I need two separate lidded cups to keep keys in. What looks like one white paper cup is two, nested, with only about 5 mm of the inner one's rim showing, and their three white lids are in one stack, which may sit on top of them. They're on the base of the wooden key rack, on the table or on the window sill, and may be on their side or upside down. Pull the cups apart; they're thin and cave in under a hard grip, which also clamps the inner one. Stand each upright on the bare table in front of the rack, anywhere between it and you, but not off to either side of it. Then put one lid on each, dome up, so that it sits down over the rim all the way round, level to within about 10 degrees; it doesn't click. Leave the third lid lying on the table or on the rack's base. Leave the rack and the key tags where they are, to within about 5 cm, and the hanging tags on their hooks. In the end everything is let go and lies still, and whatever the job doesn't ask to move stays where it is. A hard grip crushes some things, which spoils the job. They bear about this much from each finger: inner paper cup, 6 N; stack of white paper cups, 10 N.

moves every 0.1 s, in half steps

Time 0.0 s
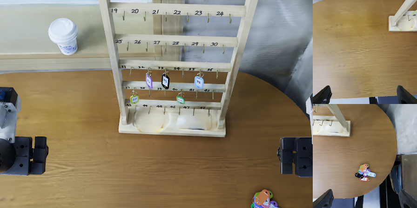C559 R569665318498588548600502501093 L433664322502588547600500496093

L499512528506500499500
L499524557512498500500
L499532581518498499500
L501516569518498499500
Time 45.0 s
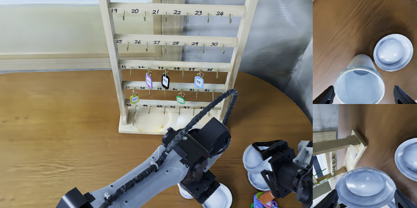C559 R560709334459563566533578446080 L519720324512599509569499428084

L498496502
L498496502
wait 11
L498496502
L495494503
L495494503
L498494502
L502494500
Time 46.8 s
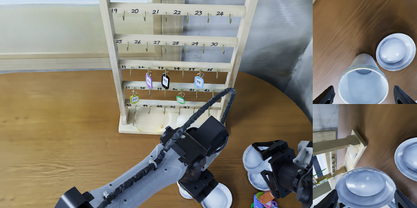C559 R560709334459563566533577446080 L518720325511599509569499428084

L502494500
L502494500
L504494501
L504496501
L504498501
L504496501
L504498501
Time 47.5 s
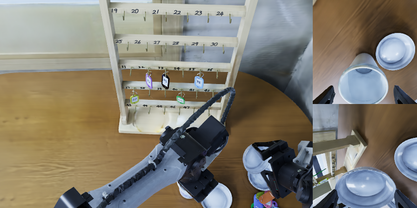C559 R560710334459563566533577446080 L518720325511599509569499428084

hold
hold
hold
L502500500500500498475
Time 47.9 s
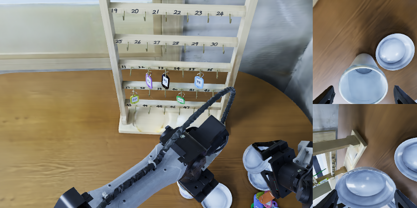C559 R560710334459563566533577446080 L518720325512599509569499428078

L500500500500500498475
L500500500500500498486
hold
hold
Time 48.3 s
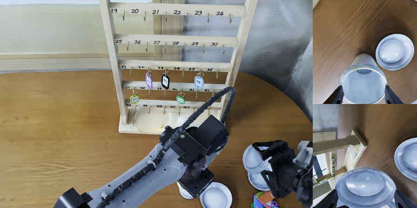C559 R560710334459563566533577446080 L518719325512599510569499428059

hold
hold
L498504498
L498506498
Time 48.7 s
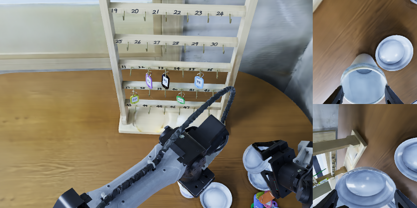C559 R560710334459563566533577446080 L519719325513599510569499428059

L498506498
L498498498
L498492500
L498486500
L498478498
L498468500
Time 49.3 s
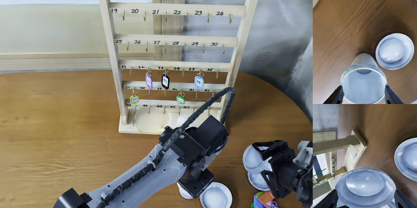C559 R560710334459563566533577446080 L518719325512599510569499428059

L500458500
L502442500
L500434500
L496402497
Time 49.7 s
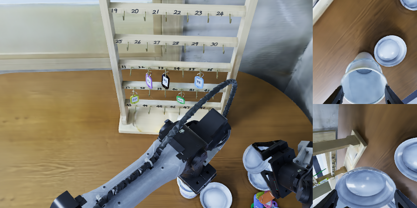C559 R560710334459563566533577446080 L519711325513599511569499428059

L493376493
L476392488495484503500
L456430483490468509500
L437484477484454514500
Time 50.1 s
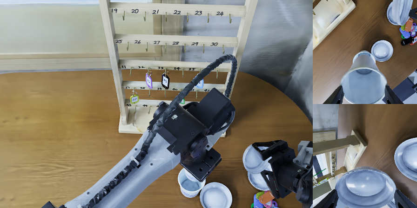C559 R560710334459563566533577446080 L519693326516598514573498432059

L432494483486446512500
L434496493493442507500
L434500495495440505500
L436512498495440505500
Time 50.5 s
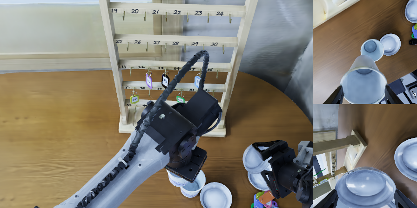C559 R560710334459563566533577446080 L511693324511599513586497449059

L439524502497438506500
L442530505497438506500
L446530509499438504500
L447530514502440502500
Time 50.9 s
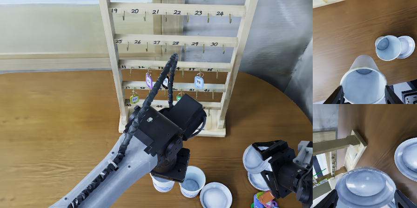C559 R560710334459563566533577446080 L500697323504599511598498478059

L447530514504440501500
L447540512504440503500
L447550512504440503500
L451558512504442503500
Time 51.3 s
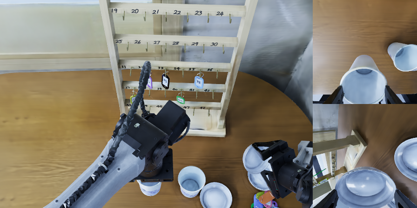C559 R560710334459563566533577446080 L492705322500599510600499505059

L457558513504448503500
L467548515506456501500
L477532516506468501500
L483524515508476501500
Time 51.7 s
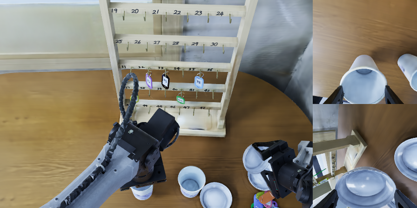C559 R560710334459563566533577446080 L487712323499599510597499523059

L486522512506480503500
L485524508503484505500
L485524508503486505500
L485522508503488505500
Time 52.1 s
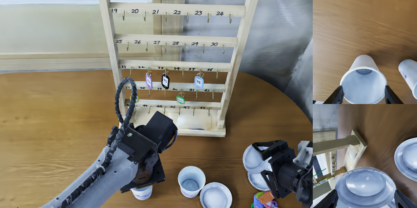C559 R560710334459563566533577446080 L487716323499599512596498528059

L485522508501488504500
L485518508501488504500
L485518508501488506500
L485514504501490506500
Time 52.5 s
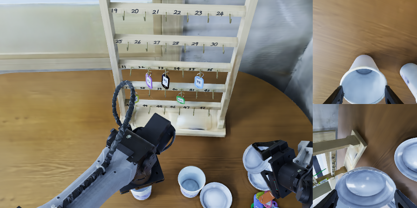C559 R560710334459563566533577446080 L486718324499599512595497531059

L488512502501492506500
L488510502499494506500
L488506502499494506500
L488506502499494506500
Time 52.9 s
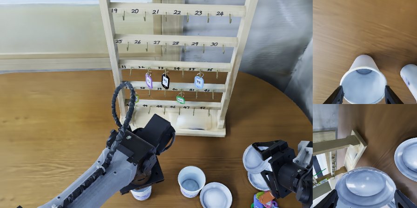C559 R560710334459563566533577446080 L486719324499599513595497532059

L488506502499494506500
L488506502499496506500
L490506500499496506500
L494506499
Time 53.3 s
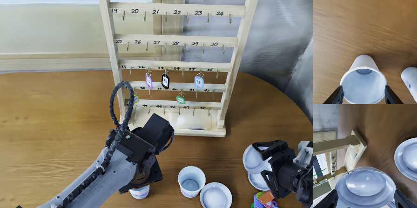C559 R560710334459563566533577446080 L485718325498599513594498534059

L496506497
L499506496
L499506496
L501504496
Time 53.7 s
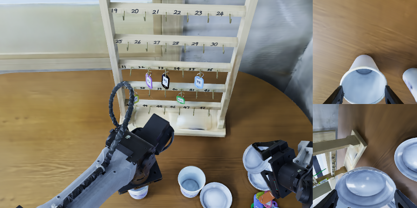C559 R560710334459563566533577446080 L484719324496599513594499535059

L500504498
hold
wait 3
L502508500
L502518500
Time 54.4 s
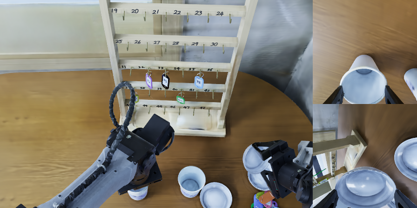C559 R560710334459563566533577446080 L484719324496599512594500535059

L502518500
L502514502
R478490498507490509500 L503506505502500498534
R454480496514480516500 L503504505502500498534
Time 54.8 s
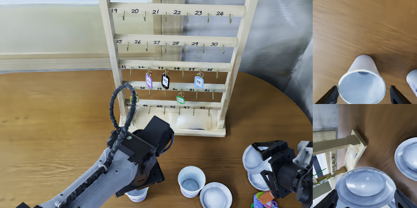C559 R560710333457563565533578447080 L484721324495599512594500535083

R432470495520472526500 L503504505502502498519
R422460495528466529500 L504504503
R413450498531462531500 L502492500
R413444500533462532500 L503480496
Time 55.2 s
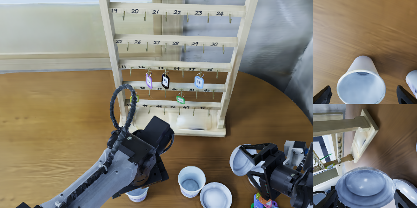C559 R550708332442551563529586458080 L484721324496599512594500535093

R417444501533464532500 L505450495497498495500
R421446499531464531500 L507420495495494491500
R438452498526470527500 L509416497496494489500
R436452498528470527500 L509432495487488480500
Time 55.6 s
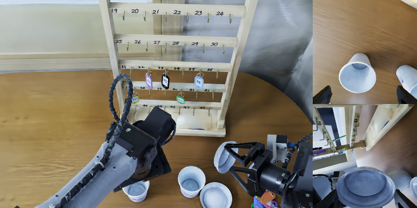C559 R540702332427535559522593472080 L486713325498599512593497536093

R430456497528468529500 L503450494478482472500
R424458494527464531500 L508454499474476463500
R426454496527464531500 L518458503472474461500
R434450497528468529500 L531462499470476459500
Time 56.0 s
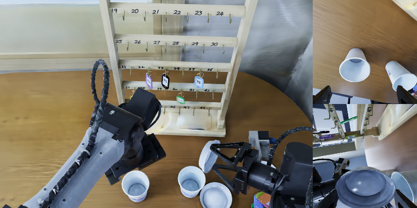C559 R530700331416519551512598483080 L486707328511599504587488547093

R440448494528470525500 L537462496469476456500
R444450493529472523500 L541458495469474456500
R449452492527474523500 L544456493469474454500
R463462492522480516500 L546454493469474454500
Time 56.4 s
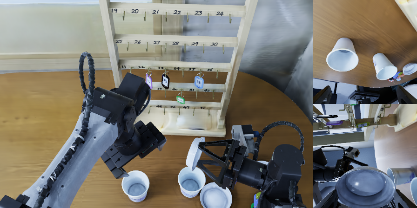C559 R522696332409505542502600492080 L490703330529596495577480560093

R479468492517486509500 L548452494469474454500
R489470492515492505500 L549450496471472455500
R493482495510494502500 L549448498471472453500
R493488495506496501500 L553448497469472452500
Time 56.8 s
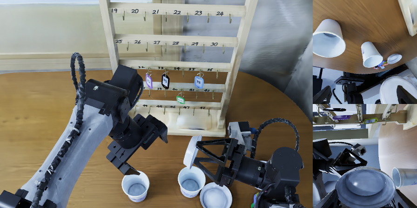C559 R521693331408501539500600497080 L495698330547588489564474572093

R493492495504496501500 L555446499469472452500
R492494497 L559446500471474453500
R494496497 L559448500475476455500
L554450503480480460500
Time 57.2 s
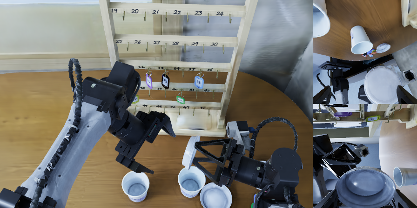C559 R520692331407500538499600499080 L501694330561578486551474582093

L546456504483482465500
L538462500484486471500
L535466496486490473500
L533464495490492476500
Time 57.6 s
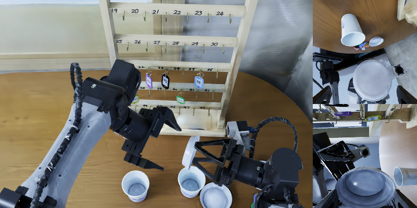C559 R520692331407500538499600499080 L506691332571570487541475588093

L529466495490492476500
L529466495490492476500
L526466492491494478500
L522464491495496481500
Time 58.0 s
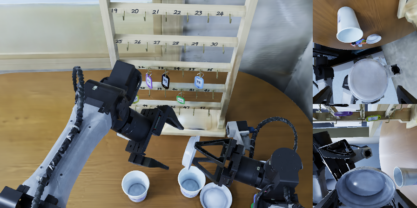C559 R520692331407500538499600499080 L508691332574566487535478591093

L518464489499500484500
L514464488500502486500
L512464486500502486500
L512464486500502488500
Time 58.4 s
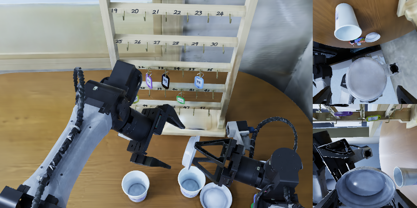C559 R520692331407500538499600499080 L509690332576564487534478592093

L510468487502502488500
L506474491501502492500
L503486494
hold
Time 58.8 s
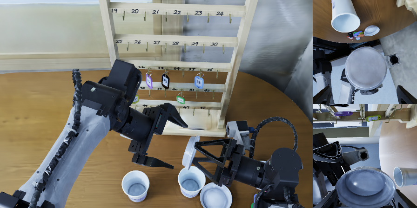C559 R520692331407500538499600499080 L511686331579560487533476591093

hold
hold
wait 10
L516516501
L530528501
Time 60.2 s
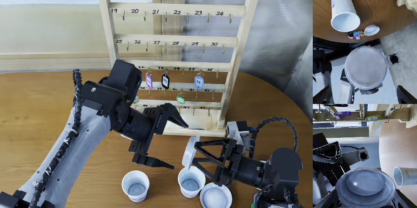C559 R520692331407500538499600499080 L512687330579560487534476591093

L538538500
L528532503
L521530508
L516530511
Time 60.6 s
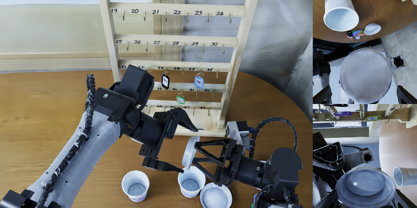C559 R520692331407500538499600499080 L516689330579560486534475591093

L517534507
L517532505
L515532507
L513532506
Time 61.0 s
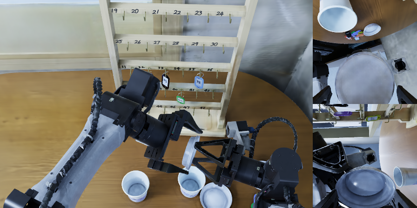C559 R520692331407500538499600499080 L519691329579559487534475590093

L513534506
L513536506
L509532506
L505528507
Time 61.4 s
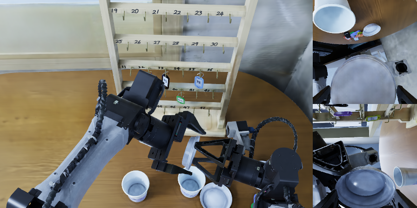C559 R520692331407500538499600499080 L521692329579559487534474590093

L501528506
L499526506
L499526506
L499526504
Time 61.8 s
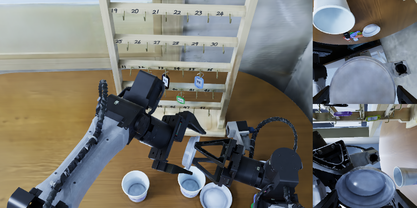C559 R520692331407500538499600499080 L521693330579560487534474591093

L499524504
L500514502
L500504502
hold
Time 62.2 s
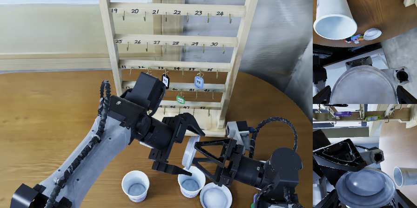C559 R520692331407500538499600499080 L521696330578561487534476591093

hold
hold
L500498498502500500483
L500498498502500500483
L500498498500500500490
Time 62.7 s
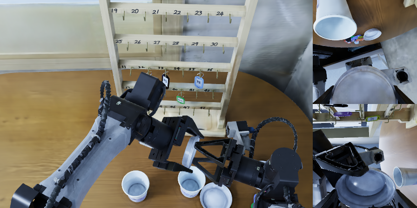C559 R520692331407500538499600499080 L521696330578561487533476591079

hold
hold
hold
L500496498500500500506
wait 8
R500498500500500500514
R500498500500500500514
